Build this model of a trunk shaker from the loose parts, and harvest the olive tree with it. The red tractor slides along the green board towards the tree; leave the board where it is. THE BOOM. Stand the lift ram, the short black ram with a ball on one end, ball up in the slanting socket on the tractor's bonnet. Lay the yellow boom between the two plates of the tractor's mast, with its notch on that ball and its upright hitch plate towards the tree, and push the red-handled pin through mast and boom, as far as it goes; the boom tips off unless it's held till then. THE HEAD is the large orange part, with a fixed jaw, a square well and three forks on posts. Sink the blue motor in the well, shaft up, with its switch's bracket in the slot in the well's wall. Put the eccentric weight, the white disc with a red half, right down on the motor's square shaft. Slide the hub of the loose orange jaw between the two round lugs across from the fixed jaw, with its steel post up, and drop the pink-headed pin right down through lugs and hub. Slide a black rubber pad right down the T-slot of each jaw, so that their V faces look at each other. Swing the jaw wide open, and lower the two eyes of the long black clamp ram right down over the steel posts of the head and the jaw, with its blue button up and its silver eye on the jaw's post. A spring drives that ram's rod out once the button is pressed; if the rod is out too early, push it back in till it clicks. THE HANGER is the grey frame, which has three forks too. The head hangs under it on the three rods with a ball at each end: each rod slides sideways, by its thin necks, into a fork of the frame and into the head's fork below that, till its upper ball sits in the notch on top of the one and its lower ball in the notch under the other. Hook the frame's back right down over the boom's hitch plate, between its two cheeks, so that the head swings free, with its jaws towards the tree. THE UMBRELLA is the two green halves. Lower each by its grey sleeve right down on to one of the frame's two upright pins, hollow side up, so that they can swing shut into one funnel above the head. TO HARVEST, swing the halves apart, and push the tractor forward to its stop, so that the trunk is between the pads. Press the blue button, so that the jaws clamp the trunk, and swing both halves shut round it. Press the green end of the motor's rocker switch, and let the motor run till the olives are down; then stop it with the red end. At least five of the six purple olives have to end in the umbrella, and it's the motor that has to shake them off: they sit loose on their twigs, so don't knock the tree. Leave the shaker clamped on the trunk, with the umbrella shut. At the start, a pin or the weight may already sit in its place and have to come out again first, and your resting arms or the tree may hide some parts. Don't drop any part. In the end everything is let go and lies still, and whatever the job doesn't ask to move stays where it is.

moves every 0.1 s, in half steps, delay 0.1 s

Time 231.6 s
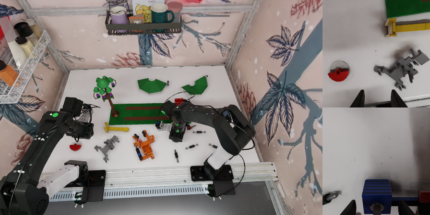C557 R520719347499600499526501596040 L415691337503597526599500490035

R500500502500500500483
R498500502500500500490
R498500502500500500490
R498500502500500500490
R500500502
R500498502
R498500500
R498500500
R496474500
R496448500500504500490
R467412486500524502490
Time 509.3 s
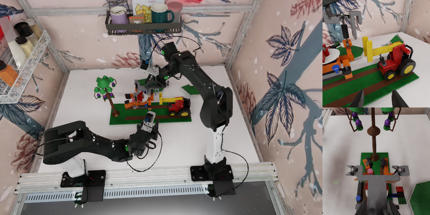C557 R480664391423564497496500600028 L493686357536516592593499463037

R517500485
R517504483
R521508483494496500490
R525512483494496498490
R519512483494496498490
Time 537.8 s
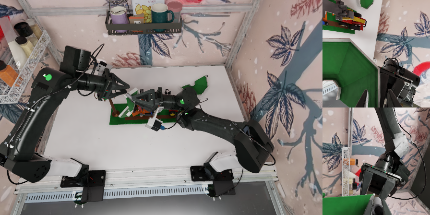C557 R472626341405471488531406487012 L468628354580554526551416520026

L516508507
L514508505
L514510507
L518512505
L518512505
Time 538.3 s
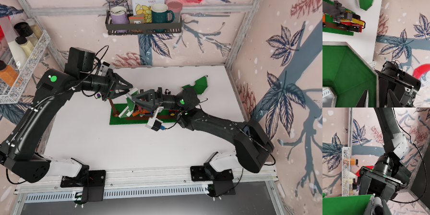C557 R472626341405471488531406487012 L471629356580554528550416520026

L514510505
L510508504
L506508502
L506508502
L506510500
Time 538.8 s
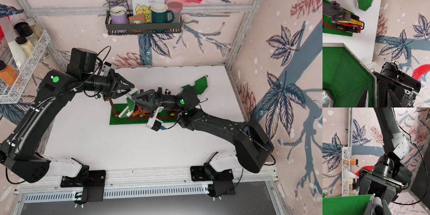C557 R472626341405471488531406487012 L472629356580553529550415520026

L506510500
L504508500
hold
hold
hold
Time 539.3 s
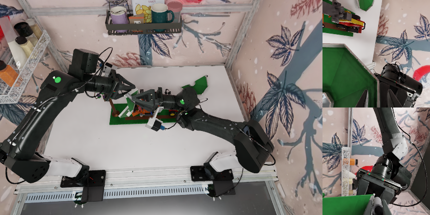C557 R472626341405471488531406486012 L473631356579554529550416521026

hold
hold
L500500498500500500474
L500500498500502500474
L500500498500502500491
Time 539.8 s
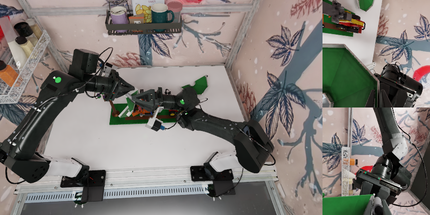C557 R472626341405471488531406486012 L473631356579554529550416521006

hold
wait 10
R500500500500500500514
R500500500500500500514
R500500502500500500512
L502496502
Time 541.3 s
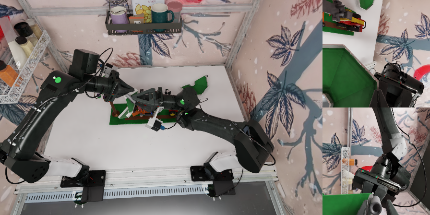C557 R472625341405470488531406486025 L473631355579555527550416521002

L502494504
L502494506
L502494506
L502494506
R512506503 L502494506
R524510505 L502494506
R544518506 L502494504
R560524503 L500492504
R570536505482500501500 L484484495
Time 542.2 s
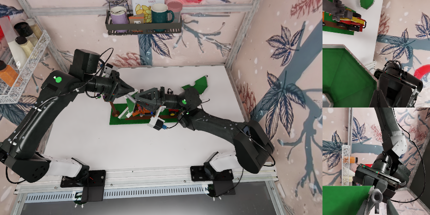C557 R477628344405471491530406486025 L473631356579554527550416521002

R572542507466502504500 L466476488
R561552515442508507500 L466476488506500502499
R553554520425512511500 L471482487510500506499
R549550530415518516500 L506500492519500513499
R548550540409522518500 L530514501527498519499
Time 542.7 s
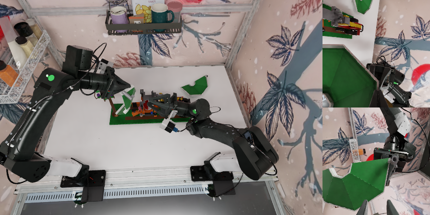C557 R488639347405469507532406515025 L470627357579553531551415516002

R548554550405526518500 L549522514535496524499
R550560554403528518500 L555528530539490526499
R549568558399528515500 L552530546541486526499
R549582560395528513500 L554534556541484526499
R549592562393528513500 L549538562539484526499
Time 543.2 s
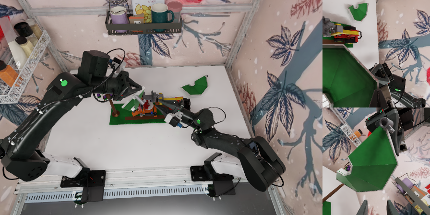C557 R496648355412472538545430555025 L483629357573555541561421496002

R549602560393528511500 L547538564537484526499
R551614560391526511500 L541536568535484528499
R553620558391526511500 L539536570535484530499
R550618550399522509500 L533532572533486530499
R544610542411518510500 L529522573535486528499
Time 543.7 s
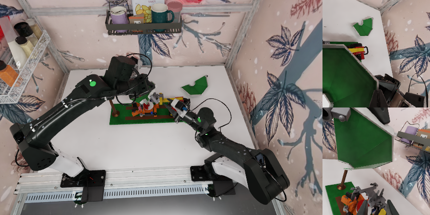C557 R506664367422498563561474575025 L494639367561558553574435486002

R535586530432514509500 L519514575535486528499
R525566521448510510500 L511516577533484530499
R512536511468504507500 L500520578529484531499
R504512504482500507500 L492524578527484533499
R498498500492498506500 L485526577523482533499
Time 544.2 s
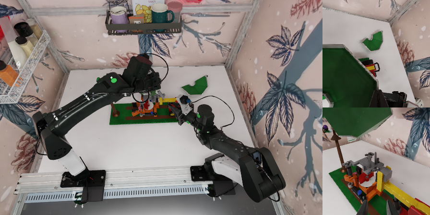C557 R512678372428517568568499573025 L499645380549559565585451481002

R498494498496496506500 L476526579522482535499
R498494498 L464524580520480535499
R498492498 L452524582518478535499
R496494498 L442522579516476535499
R496494498 L439520575514476535499
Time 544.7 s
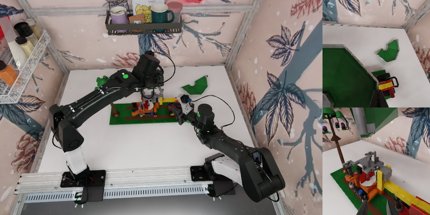C557 R512677372428517567568502573025 L497650392534559573593467483002

L435522571512476537499
L431524567510476539499
L442530549506480534499
L453536532503484530499
L467536515499488524499
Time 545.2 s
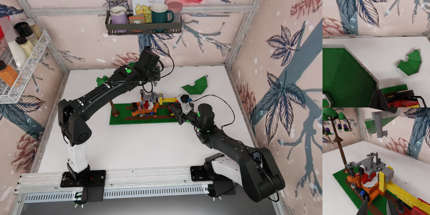C557 R511677372426516566567503574025 L490653404518558579598484490002

L478536507497492520499
L482538501497492518499
L484540499495494516499
L484536499495494514499
L482536499495494514499
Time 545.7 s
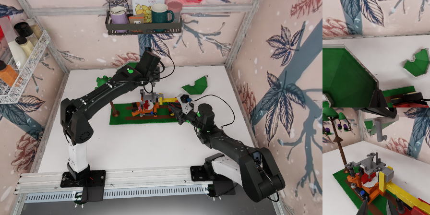C557 R511677372426516566567503574025 L489656405514559580599488492002

L484536499495494514499
L484534499495494514499
L482534499495492512499
L482532499495492512499
L484528499497494512499
L488518499498496508499
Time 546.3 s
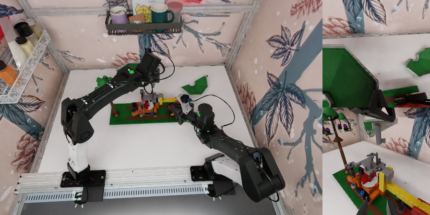C557 R511677372426516566567503574025 L488659406510560579599492494002

L492510498
L496502498
hold
hold
hold
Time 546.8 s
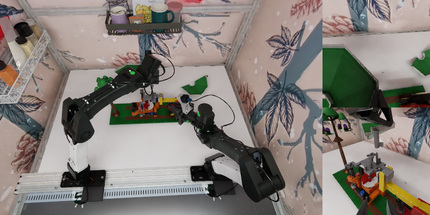C557 R511677372426516566567503574025 L486661405507561579600495495002

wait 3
L502496500
hold
L500496500
L502498498
L504502498
L506504496500502500499
L506506496
L508504496500502500499
L510504496
L510500496
L508500498
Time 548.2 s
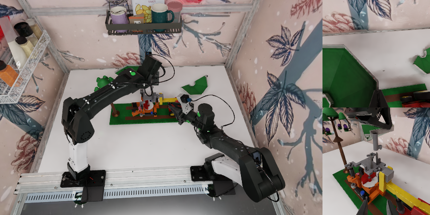C557 R511677372426516566567503574025 L487662405507562578600496494002

L508500498
L508498500
L506498500
L506498500
L506498500
L506496500
L504496502
L502496502
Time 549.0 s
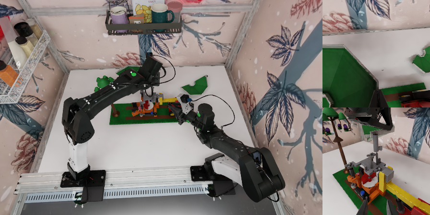C557 R511677372426516566567503574025 L488662404508562578600496494002

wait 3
L500500502
L500502502
L500504502498500500499
L500506502
L500508502
L500510502
L500512502
L500514502496500502499
L502516502
L502518502
L500518502
L500518502496500504499
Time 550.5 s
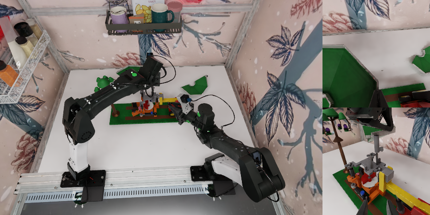C557 R511677372426516566567503574025 L488663405508562578600496494002

L500516500
L500516500
L500512500
L500510500
L500510500
L500510500
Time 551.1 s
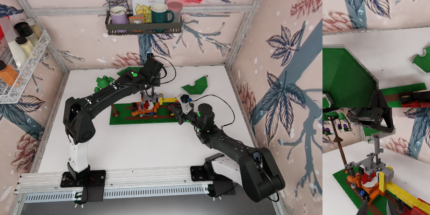C557 R511677372426516566567503574025 L488664405507562578600496494002

L500508500
hold
hold
hold
L502494498
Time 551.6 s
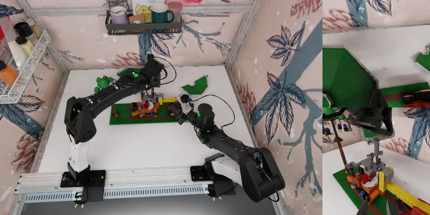C557 R511677372426516566567503574025 L488666405506563577600498494002

L502492500
L502492498
L502494500
L502496500
L502496500
hold
L502504500
L502512500
L502520500502500496499
L502528500
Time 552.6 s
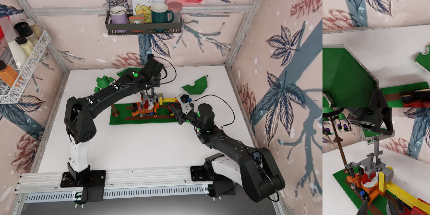C557 R511677372426516566567503574025 L488666405506563577600498494002

L502528498
L502518500504500496499
L500510500506500496499
L500510498506500496499
L500512496504500496499
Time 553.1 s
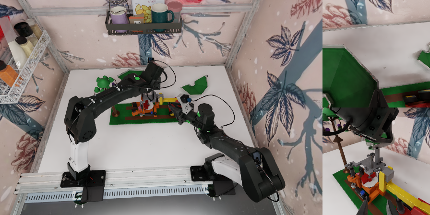C557 R511677372426516566567503574025 L488672405506563577600498494002

L500510496504500496499
L500508496
L500504496
L500502496
L500502496
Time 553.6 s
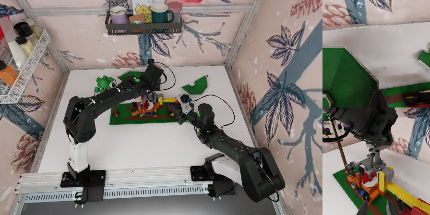C557 R511677372426516566567503574025 L488673405507563578600497493002

L500502496
L500502496
L500502496
L500502496
L500502496
L500502496
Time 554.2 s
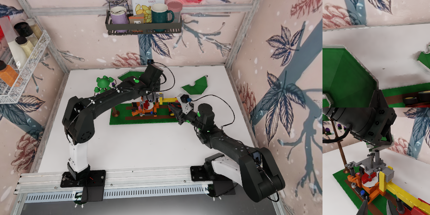C557 R511677372426516566567503574025 L488673405508561579600496493002

hold
L500502498
hold
R517498519498506498500 L500502498500500500526
R534494536494510498500 L500502498500500500526
R563490569488520497500 L500502498500498500518
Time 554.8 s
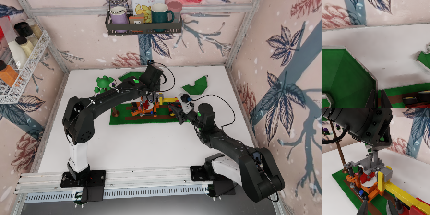C557 R514676375429516569570503571025 L489673404508562578600496493027

R578494588482522497500 L496496504
R588506598476522497500 L492486502
R588514598474522497500 L492478498502498498500
R586524596474520497500 L492470494504500498500
R584530596474520497500 L490460490506500496500
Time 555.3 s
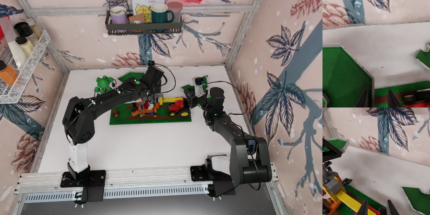C557 R535673397447525581584508553025 L489673404508562578600496493027

R586540596474520497500 L489446479504500496500
R586546596474520499500 L489436473
R586558596476522499500 L478438453
R588566594476522499500 L467438438498500502500
R588578592478522497500 L436458409496500506500
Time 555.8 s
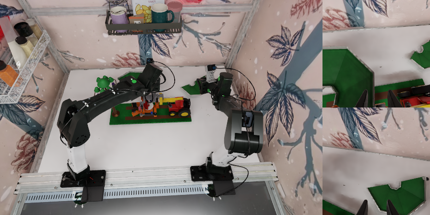C557 R554679419462537585592514536025 L488664398511560579599493491027

R588584592480522497500 L407488386491500512500
R584594590482520497500 L392520373485502515500
R580604586484518497500 L392528373485502517500
R569600571486514497500 L397530377483502515500
R557590559490512498500 L398534375483504517500
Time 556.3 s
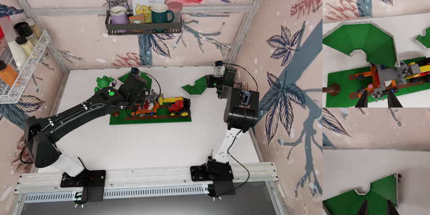C557 R572696437474547584596517520025 L470663374511565575599498488027

R540568544494508498500 L396538375479504517500
R528550535 L394544373477506519500
R515532523 L394552373473506521500
R507520512 L392560371469508523500
R502516506 L392568371463510522500
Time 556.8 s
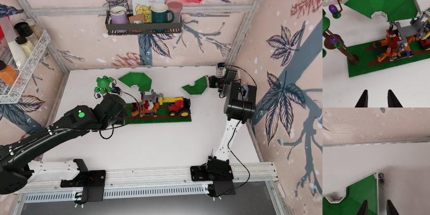C557 R578705443478550584597517516025 L450667350510572569598503483027

R500514504 L388574371459512524500
R500516504 L387590379449516524500
R500516504 L387604385441520523500
R500514502 L409614424437524519500
R500510502 L438612457437530513500
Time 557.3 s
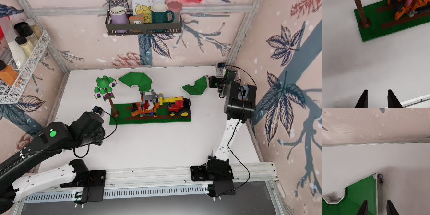C557 R578706443478550584597516516025 L429681331507587549598505479027

L479590487448534508500
L508564504462538498500
L524530507480534493500
L518512503492524494500
L512506497496516496500
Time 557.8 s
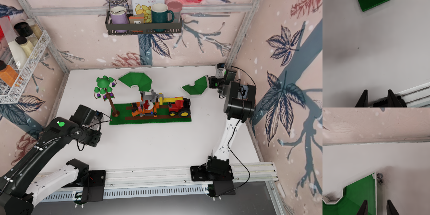C557 R578706444478549584597516517025 L425693331507596527595502467027

L506504492496510498500
L502506490494506500500
L500506490494504500500
L500506490494504500500
L498506492
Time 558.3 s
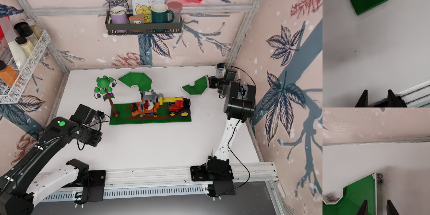C557 R578706444478549584597516517025 L426693331509596527593501464027

L498504494
L496504494
L498502496
hold
hold
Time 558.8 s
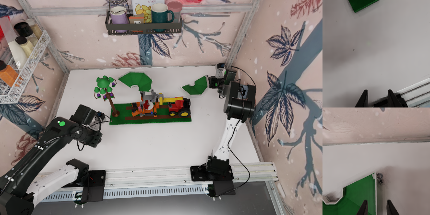C557 R578706444478549584597516517025 L426694330509596525593501463027

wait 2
R496514504
R492528510498498500500
R492526510
R491524512498498500500
R491514514500498500500
R489512518
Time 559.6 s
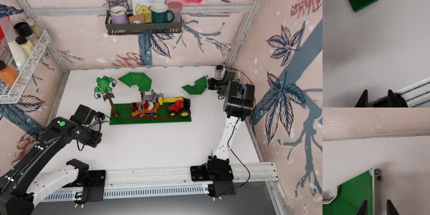C557 R578711445477551583597517516025 L426694330509596525593501463027

R489510512
R486512509500496500500
R484510509
R483510511
R479512511500496500500
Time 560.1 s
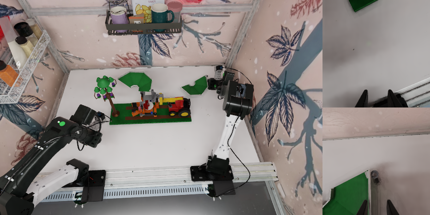C557 R579714447477552582597517516025 L426694330509596525593501463027

R479512511
R480506509
R484502505
R486500503
R486498503
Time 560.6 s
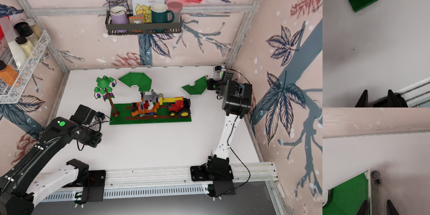C557 R578716448476552582597517517025 L426694330509596525593501463027

R486498503
R486498503
R488498503
R492500502
hold
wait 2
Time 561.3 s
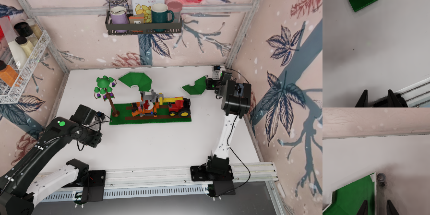C557 R576716448476551582597517518025 L426694330509596525593500463027

hold
R502502498498500500475 L486496503500488500500
R502502498498500500475 L474494507500478500500
R502502498498500500491 L456490508500466500500
L448486508500462500500
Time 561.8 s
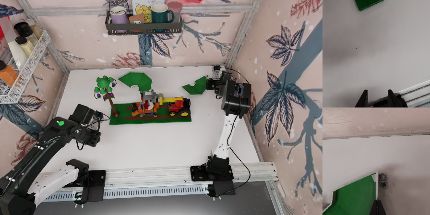C557 R576716448476551582597517518002 L423694331507596525596500472027

L452484508500468500500
L460480506502476500500
R500476498 L478480507504488500500
R498450496 L490482506
R485418483496500498499 L498486504
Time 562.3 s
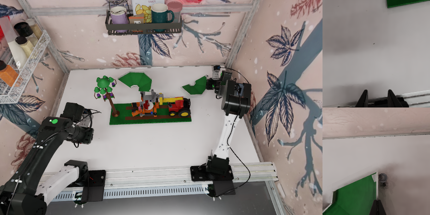C557 R576716449475552582597517518002 L415693332502597525600500490027

R469386471 L500486504
R456358464500500496499 L500486504
R446350460502500494499 L500486504
R444368449496502496499 L500488504
R447392442490504498499 L500492502
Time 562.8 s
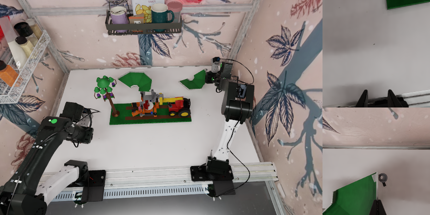C557 R568693444476553581597514520002 L415692333502596526599500490027

R447404436486504497499
R445402435488506497499
R443394435490506498499
R441386435494506498499
R439386433494506496499
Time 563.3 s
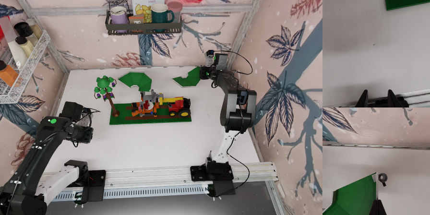C557 R555678434477561576597513520002 L415691333502596526599501489027

R437392429494508496499
R435402425492508496499
R435412421490510496499
R436422417490510496499
R434428415490512496499
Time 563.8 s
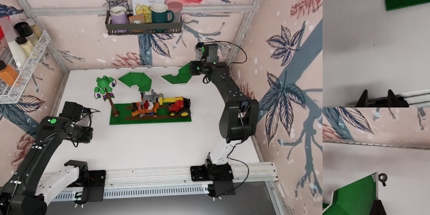C557 R540664424478565573597510521002 L415691333502596526599501489027

R434436411490512496499
R434442411492512496499
R434450409492514496499
R436458409492514496499
R438466411494516496499
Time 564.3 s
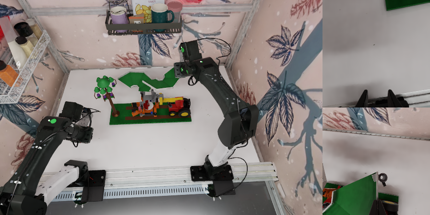C557 R518656407480573566597506522002 L415691333502596526599501489027

R440472413494516496499
R442482415496516496499
R441490421496516496499
R439506425496518496499
R439516431494518496499
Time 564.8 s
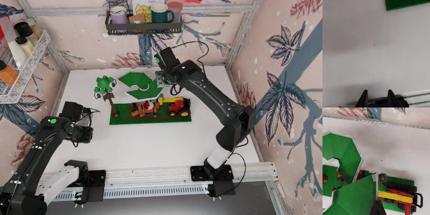C557 R499654389483576562597504522002 L415691333502596526599501489027

R447526442496518496499
R458528452496516496499
R481518473500516496499
R498510490502514498499
R508504500504512498499
